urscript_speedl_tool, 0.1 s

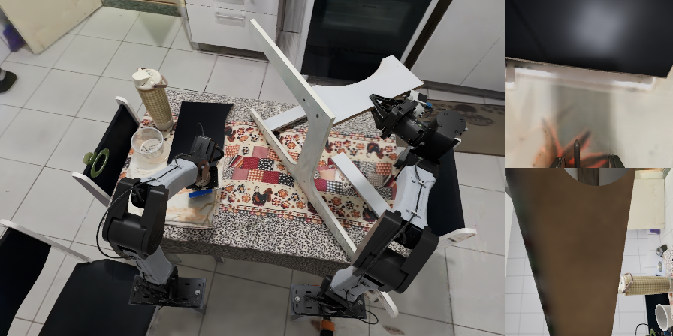R 307 575 520, -63 -3 78, -5 100 0, 13. L -155 911 458, -3 95 31, 100 0 8, 26. Camera 925, 1 87 49, 100 -1 0

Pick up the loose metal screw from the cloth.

speedl(in_tool([0.000, 0.000, 0.000, 0.00, 0.00, 0.00]), a=5) # right
rq_move(255) # right
speedl(in_tool([0.060, 0.022, -0.087, -0.05, 0.11, -0.01]), a=5) # left
rq_move(183) # left
